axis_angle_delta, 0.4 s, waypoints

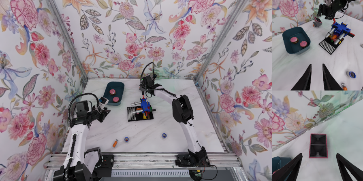R 570 -38 107, 77 -1 -64, -32 -87 -38, 85. L 270 258 186, 64 -51 -57, -63 -78 0, 28. Camera -124 71 882, 63 -1 -77, 0 -100 1

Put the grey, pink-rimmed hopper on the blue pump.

right position: 0.0 0.7 -1.4; rotation: 0.99 0.06 0.11 2.0; gripper: 8.6
left position: 0.0 0.0 0.0; rotation: 0.24 0.82 0.53 0.1; gripper: 2.9
